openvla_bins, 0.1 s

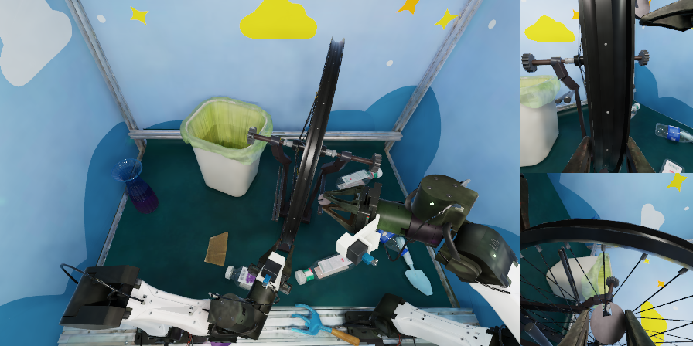R 142 58 518, -88 -21 43, -12 -77 -63, 32. L 58 172 593, 46 -79 41, 89 39 -24, 29. Camera 870, 3 -62 -79

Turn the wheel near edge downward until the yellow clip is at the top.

128 128 128 128 128 128 78 129 132 143 129 123 131 74
